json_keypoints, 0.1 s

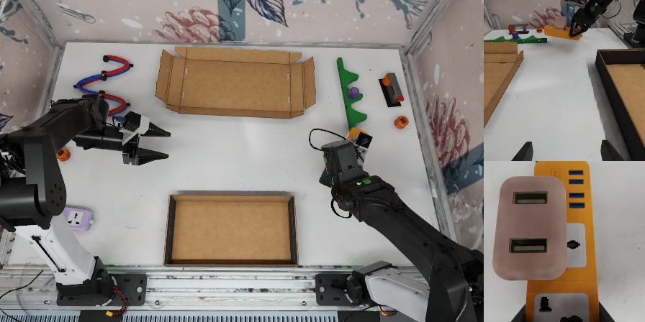R 287 -286 66, 54 -29 -79, -45 -89 3, 48. L 328 166 128, 0 -97 -26, -100 0 -1, 54. Camera -12 -4 847, 38 -2 -92, 0 -100 2
{"right": {"points": [221.7, -250.8, 160.1, 301.9, -255.5, 64.7, 271.5, -316.3, 66.5]}, "left": {"points": [327.8, 282.2, 159.1, 290.7, 166.2, 128.2, 365.2, 166.2, 128.7]}}

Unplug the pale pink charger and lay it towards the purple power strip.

{"right": {"points": [224.6, -232.9, 175.0, 307.4, -232.0, 87.3, 302.8, -256.0, 86.2]}, "left": {"points": [327.9, 282.2, 159.1, 291.0, 166.3, 128.1, 365.2, 166.2, 128.6]}}
